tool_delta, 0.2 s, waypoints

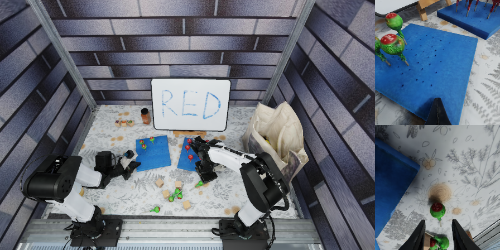R 73 819 345, -7 100 -7, 40 -3 -91, 36. L -256 843 435, 68 50 54, 60 5 -80, 0. Camera 873, 0 77 64, 100 0 0

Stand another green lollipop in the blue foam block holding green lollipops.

R496499518501499498499 L487508500498494495500
